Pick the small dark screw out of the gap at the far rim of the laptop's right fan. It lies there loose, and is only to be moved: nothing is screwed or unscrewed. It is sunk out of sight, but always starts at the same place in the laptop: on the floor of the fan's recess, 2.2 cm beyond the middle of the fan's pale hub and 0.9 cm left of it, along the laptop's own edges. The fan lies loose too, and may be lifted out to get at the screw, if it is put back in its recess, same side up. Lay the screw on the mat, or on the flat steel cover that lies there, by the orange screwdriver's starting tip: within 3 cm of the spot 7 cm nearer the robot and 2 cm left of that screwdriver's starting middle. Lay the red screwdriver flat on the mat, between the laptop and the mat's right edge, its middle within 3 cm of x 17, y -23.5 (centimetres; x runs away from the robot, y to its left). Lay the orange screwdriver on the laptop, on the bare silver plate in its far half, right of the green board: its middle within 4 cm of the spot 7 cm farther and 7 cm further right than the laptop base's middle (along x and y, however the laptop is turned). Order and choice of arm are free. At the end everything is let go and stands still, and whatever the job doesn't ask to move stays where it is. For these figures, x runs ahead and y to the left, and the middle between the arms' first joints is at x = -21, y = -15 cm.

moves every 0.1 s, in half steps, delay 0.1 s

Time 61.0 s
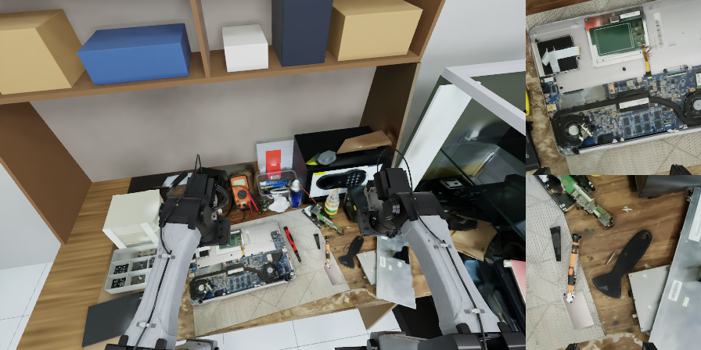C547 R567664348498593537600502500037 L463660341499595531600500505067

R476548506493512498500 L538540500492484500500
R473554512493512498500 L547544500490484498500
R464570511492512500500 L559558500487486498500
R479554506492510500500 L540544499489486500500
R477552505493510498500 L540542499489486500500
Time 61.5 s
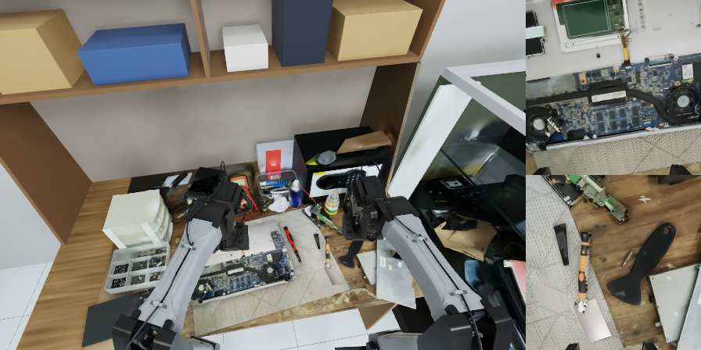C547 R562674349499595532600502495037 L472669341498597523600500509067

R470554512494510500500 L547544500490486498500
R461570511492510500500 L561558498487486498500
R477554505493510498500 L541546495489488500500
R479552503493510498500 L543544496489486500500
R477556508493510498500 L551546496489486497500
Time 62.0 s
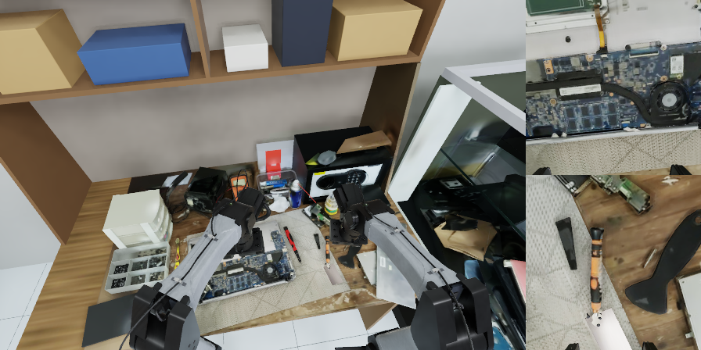C547 R556685352500596528599503490037 L481678340497599514599501515067

R468572510490510498500 L567560496486488497500
R479558501492508497500 L546544493489490497500
R487556498496506498500 L544546492489488497500
R493560501499506499500 L548552493487488495500
R496570498497504497500 L556564492483488497500
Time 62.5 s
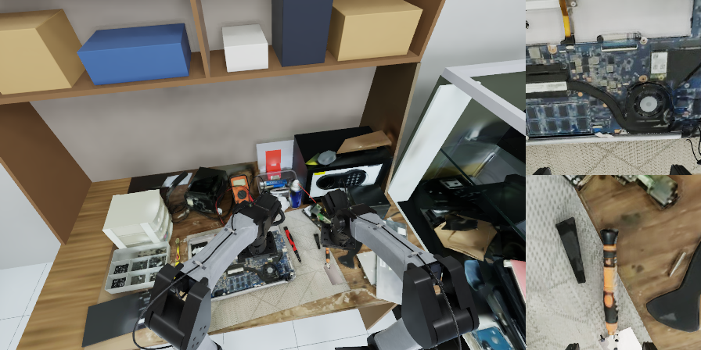C547 R551696354500597525599504486037 L490687340497600508598502518067

R496558493494502497500 L541554489485490498500
R499532493 L527546491492492497500
R497512497 L519540494496494496500
R497506500 L514540492496496498500
R497506500 L512538492494496500500
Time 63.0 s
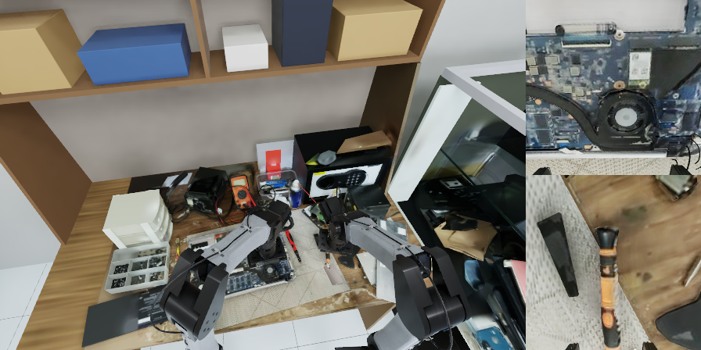C547 R551704353501597523599503485037 L496697340498600503598502522067

R499506499 L512532492
R499506499 L510528493
R499506499 L510526493
R499504499 L509526495
L507526493
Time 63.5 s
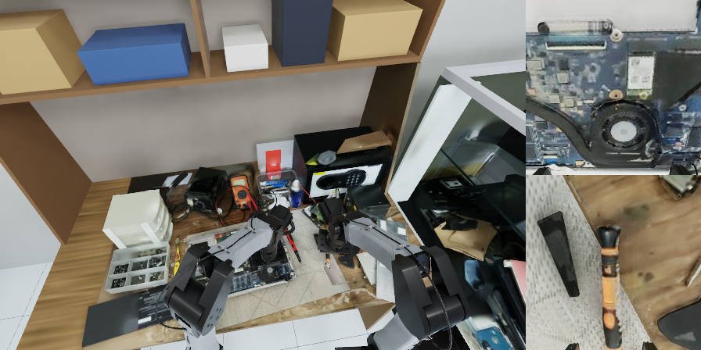C547 R550704353501597523599502485037 L497703339498600502597502523067

L509524492
L507516493
L507512493
L507508496
L507508496
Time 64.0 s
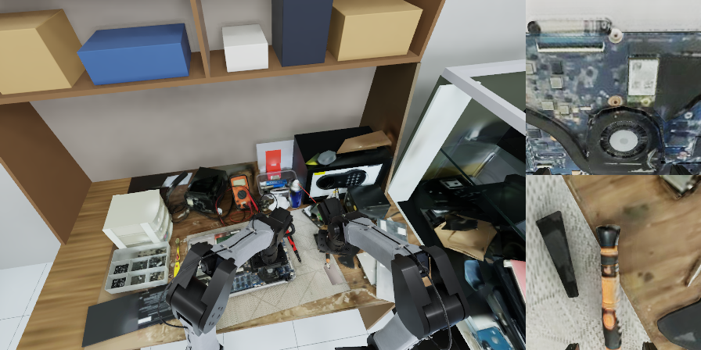C547 R551704353502597523599502485037 L497705339497600501597502523067

L507508496
L507508496
L506506495
L504504496
hold
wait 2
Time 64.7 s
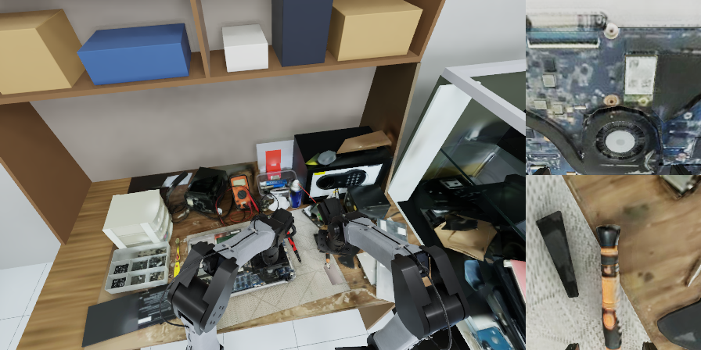C547 R551704353502597523599502485037 L498706339497600501597502524067

hold
L503512497
L505522493
R497514503 L502526490
R496526504500496500500 L499522493
R497536503 L497514497
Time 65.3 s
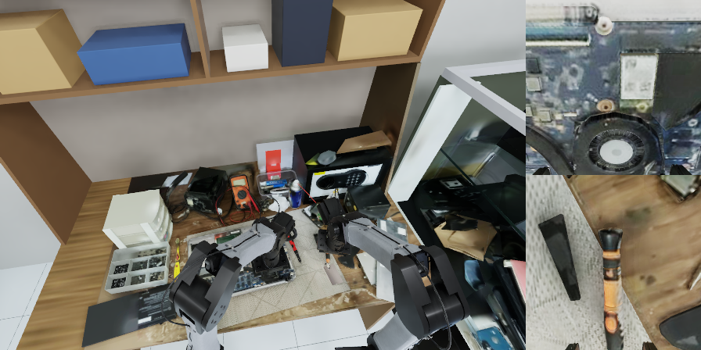C547 R550706354501597525599503485037 L499709338498600500597502523067

R500534500 L499508499
R501528501 L499506499
R501522501 L499506499
R503516500 L499504499
R503514500 L497506497
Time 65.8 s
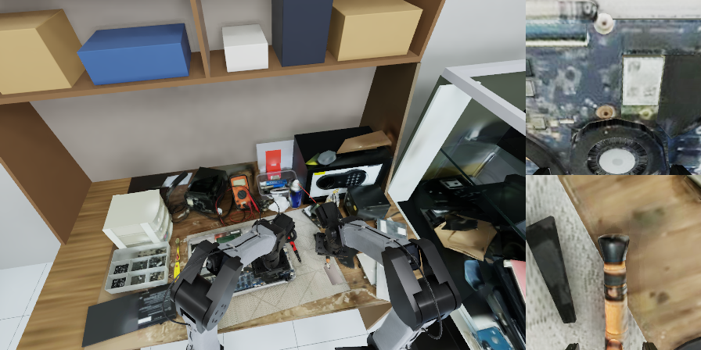C547 R550711354501597524599502485037 L499710337498600501597502524067

R503516500 L497508497
R503518500 L494510497
R504518499 L494510497
R504512499 L493510495
R504508499 L493510495
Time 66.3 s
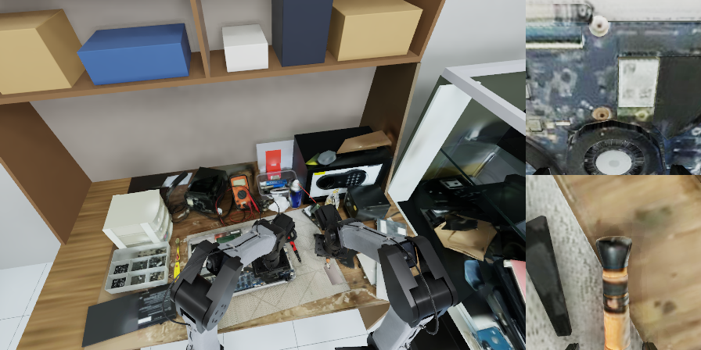C547 R550714355501597524599503485037 L499711338499600501597501524067

R504508496 L493510495
R504508496 L493510495
R504508496 L493510495
R504506496 L493510495
R502506496 L493510495
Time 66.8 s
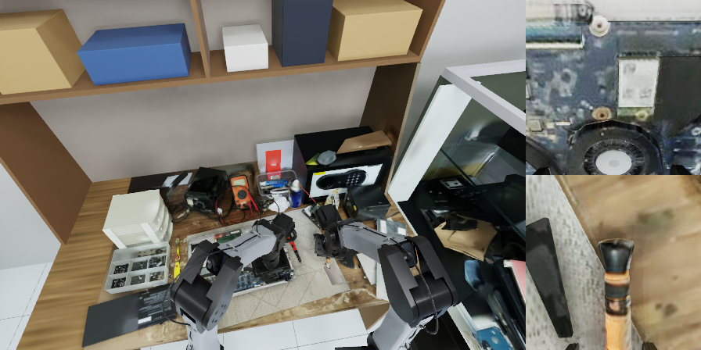C547 R550714355501597525599502486037 L499711338499600501597501524067

R502506496 L493510495
R502506496 L493510495
R502506496 L492510494
R500506497 L493510495
R502506496 L493510495
R502506496 L493510495
R500502497 L497504497
R501498499 L500498500
R500498500497502500464 L500498500497500503476
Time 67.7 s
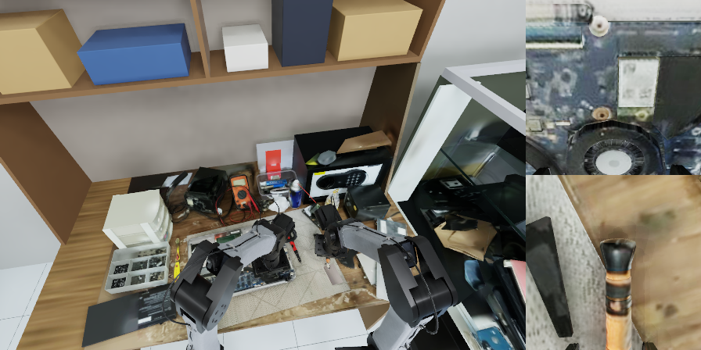C547 R550714355501597524599502487037 L499711338499600501597501524067

R500498500497502500464 L501498501499500501476
R500498500497502500488 L501498504499500501489
R500498500497502500488 L501498504499500501492
R500498500499502501488 L501500504499500501492
L501498504499500501492
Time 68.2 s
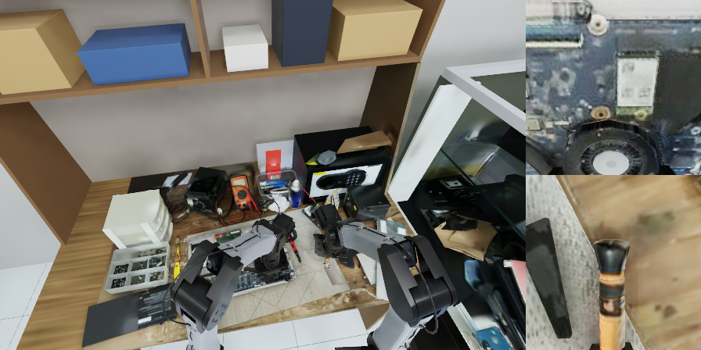C547 R550714355502597524599501487013 L499711338499600500597501524052

R498492504 L503496506
R498488507 L504494507
R498478507 L505490509
R500470506 L507486510
R498458510 L507480510
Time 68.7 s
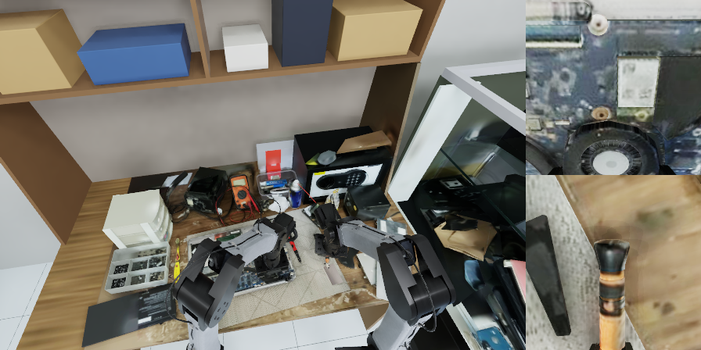C547 R550714354503598521599500487013 L499710338497600499597503524052

R498448515507502502490 L507472510
R495434521511502503490 L507460510504500496490
R493424528515502505490 L507452510507500496490
R492430532520502506490 L507460513509500495490
R490440534522502507490 L508466514509500495490
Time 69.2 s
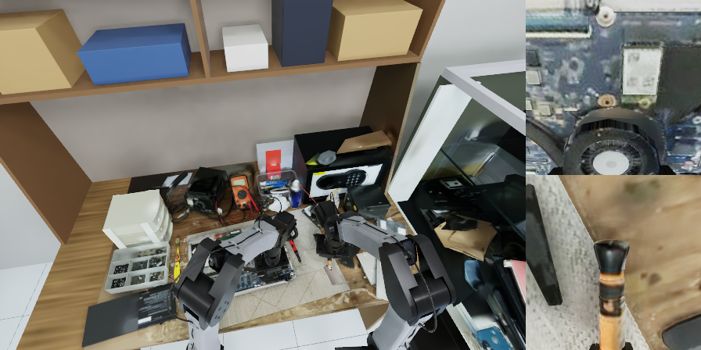C547 R551710352504599515599498487013 L499708337495600496597505523052

R492448529520502506490 L508468514510500493490
R493452528518502505490 L508468514510500493490
R493452528518502505490 L508470514510500493490
R493454528518502505490 L508470514510500493490
R495460521515502505490 L508472512509500495490
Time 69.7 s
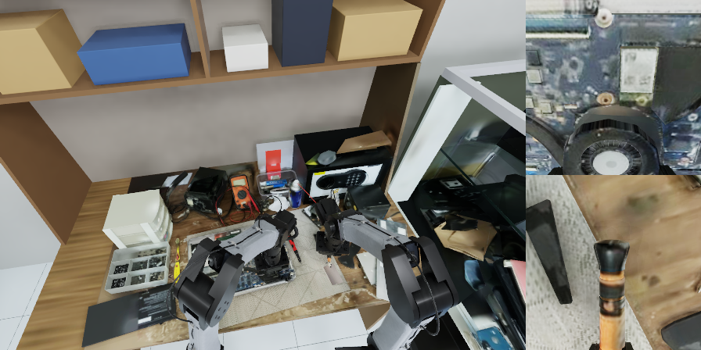C547 R550707354503598519599500487013 L499707338496600497597504523052

R498476513511500503490 L505480509507500496490
R500490506 L501490504
hold
hold
hold
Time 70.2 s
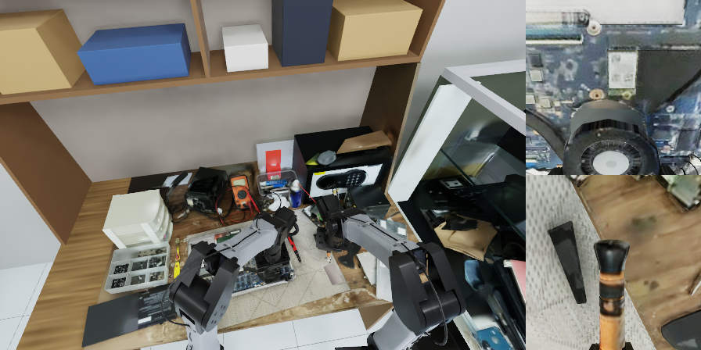C547 R550703355501597523599502487013 L500704339498600500597501524052

hold
hold
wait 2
R476502503499486499490 L470496497
R447500508497472500490 L443492498
R432498514499462499490 L417494490
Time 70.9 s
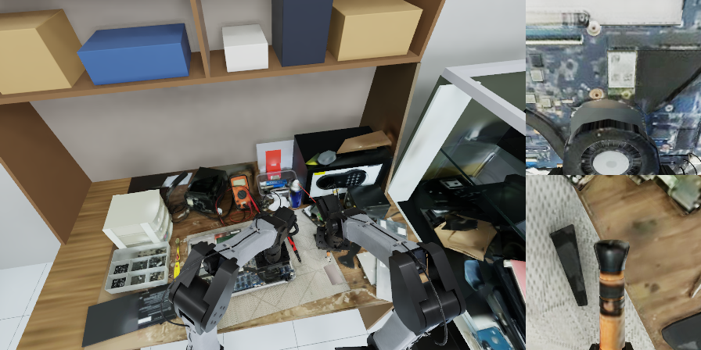C547 R548703356501597525599502490013 L498702340500600502597500524052

R419502515497456500490 L402504479496502504490
R430512507493460498490 L409512472493506504490
R432514506493460498490 L412514470493506504490
R429512506493460498490 L409514467493506504490
R433512504494462497490 L416514466493506504490
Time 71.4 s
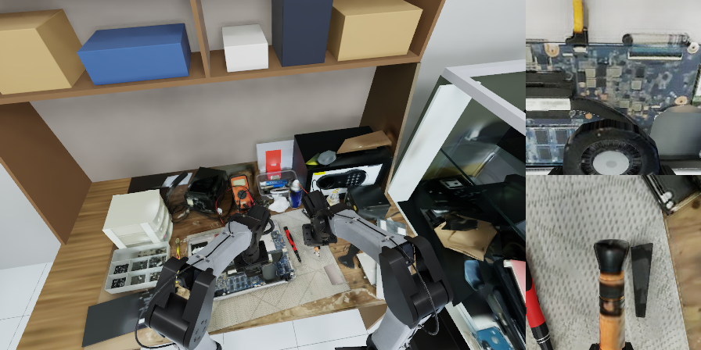C547 R536701360495596526599502513013 L481700338500600503596499526052

R432514503494460497490 L415512464494508503490
R429516503492458497490 L412514461494508503490
R432518503492460497490 L417514463491508502490
R429518503493460498490 L419516463491508502490
R428518501494458497490 L418518461491510502490
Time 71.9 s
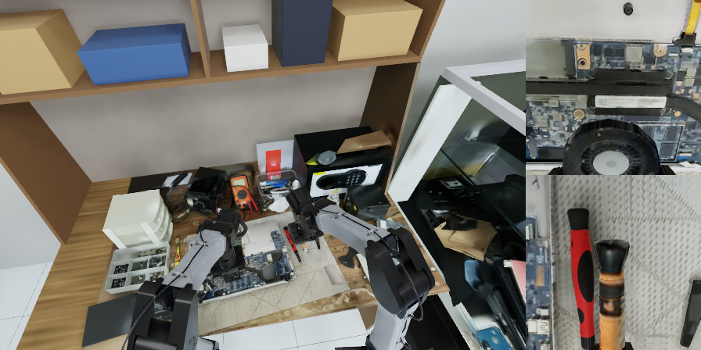C547 R525701363490596525595501532013 L466699334499600504596500527052

R432518500494460497490 L425516460493510501490
R424518500492456497490 L453516470493510501490
R415520502492452497490 L478516476492510500490
R404520505493446498490 L494520479490508501490
R401522502494442497490 L494520479492504500490
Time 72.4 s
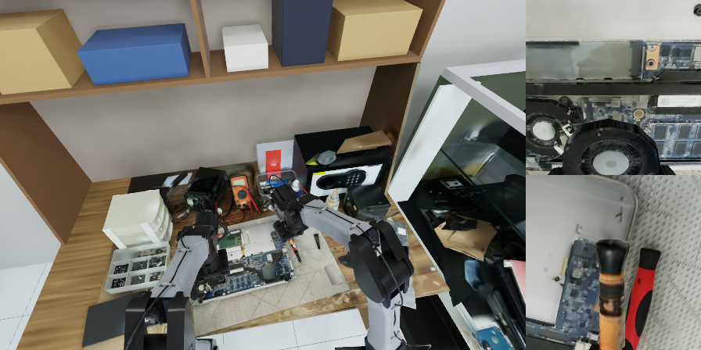C547 R512701366486597522585501553013 L456699332499600504597500524052

R402526500494442497490 L495520480492502500490
R402528500494442497490 L495520480492502500490
R412546499493456498490 L496514484493500501490
R421562497493470498490 L496510490
R447570489492482497490 L499506496
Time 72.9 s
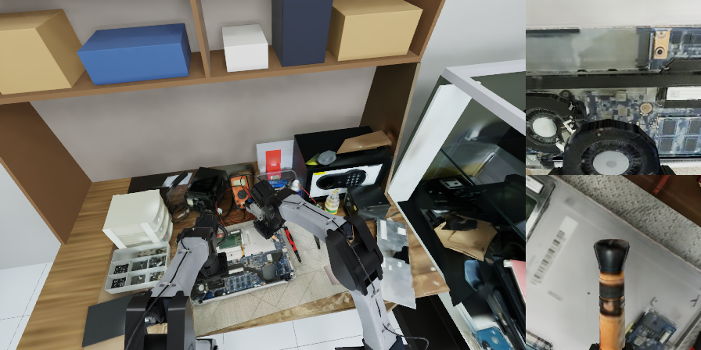C547 R496703370480597517566500575013 L455700329499600501597501523052

R467568487493490498490 L497504497
R478550488493492498490 L499504499
R486540485493494498490 L499504499
R489540480492494497490
R489540480492494497490
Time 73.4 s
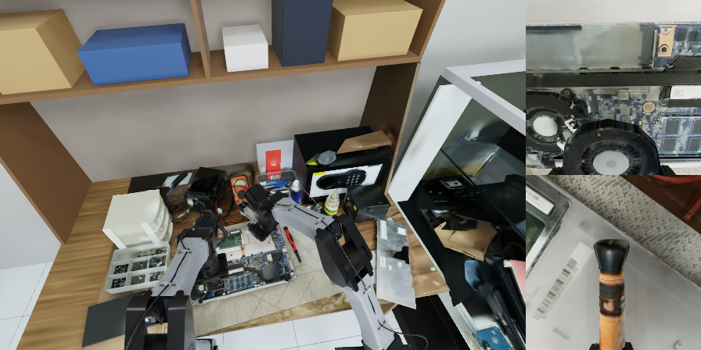C547 R491708371479596517563500577013 L455701329498600501597501523052

R492542477490494495490
R492542477490494495490
R492540477490494495520
R494534479490494495520
R496520484494494497515
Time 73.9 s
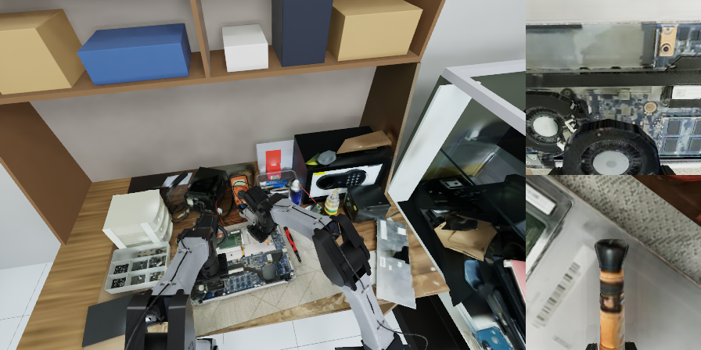C547 R491711370480597515562501578024 L455701329498600500597502523052

R499508490
R506486492
R509468492
R510444490
R510420490
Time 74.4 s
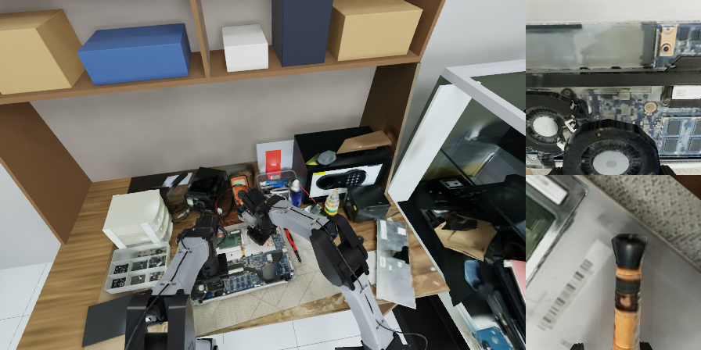C547 R491712368481597512561502579032 L455701329498600500597502523052

R516412485503508503500
R518406481505516506500
R518416470504530504500
R520440454499542499500
R515468445492548494481
